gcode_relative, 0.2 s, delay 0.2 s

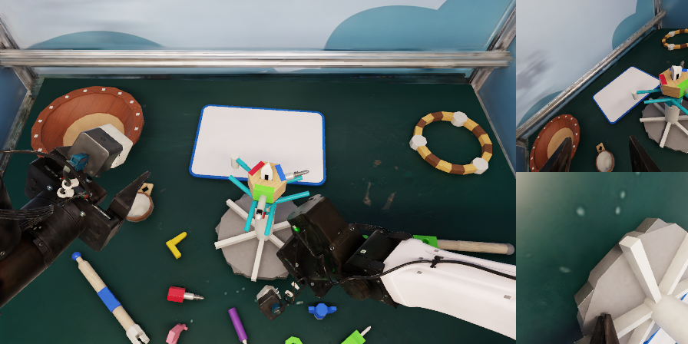R 245 -57 32, 32 37 -87, 61 63 49, 0. L 263 170 320, 86 -42 -30, -51 -76 -40, 55. Camera 4 10 703, 54 -1 -84, -1 -100 1

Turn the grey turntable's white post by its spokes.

T1 G91 G1 X-0.4 Y-0.1 Z1.6 A-0.1 B0.3 C0.1 S0.5
T2 G91 G1 X0.0 Y0.0 Z0.0 A0.0 B0.0 C0.0 S55.2
